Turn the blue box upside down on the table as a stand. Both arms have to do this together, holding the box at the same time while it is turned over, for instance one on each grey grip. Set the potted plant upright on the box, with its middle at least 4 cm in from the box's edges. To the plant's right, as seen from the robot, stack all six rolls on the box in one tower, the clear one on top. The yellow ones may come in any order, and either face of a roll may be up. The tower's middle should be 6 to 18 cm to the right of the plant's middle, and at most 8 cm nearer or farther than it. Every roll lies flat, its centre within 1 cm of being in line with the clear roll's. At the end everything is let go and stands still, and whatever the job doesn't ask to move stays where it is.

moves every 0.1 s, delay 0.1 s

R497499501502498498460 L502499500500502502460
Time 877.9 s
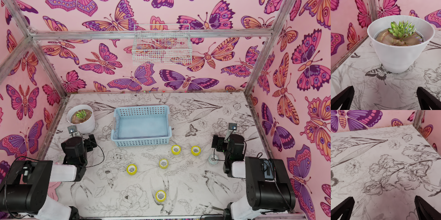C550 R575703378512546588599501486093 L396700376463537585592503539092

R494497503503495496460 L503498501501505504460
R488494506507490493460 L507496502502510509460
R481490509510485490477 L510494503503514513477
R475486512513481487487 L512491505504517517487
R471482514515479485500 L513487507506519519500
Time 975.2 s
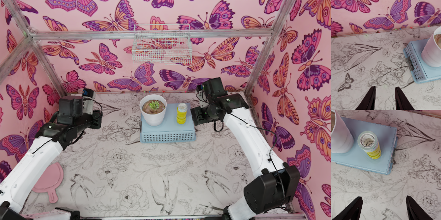C550 R538659375486586548596500528067 L432657378514561578599497485030

done
